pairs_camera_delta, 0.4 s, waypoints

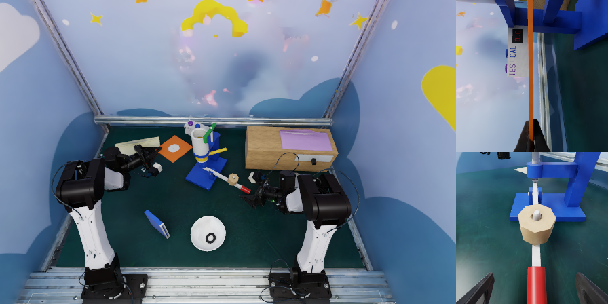R 79 154 950, -86 -11 50, 43 -69 58, 87. L -297 -12 969, 78 -46 42, -1 67 74, 3. Camera 880, 2 -63 -77

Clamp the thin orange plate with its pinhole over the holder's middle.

R: position x=+3 y=+9 z=+15 rotation rx=-0.6 ry=+0.2 rz=+0.3 grip=-4 | L: position x=+13 y=-8 z=-5 rotation rx=+2.8 ry=+0.4 rz=+1.2 grip=-3
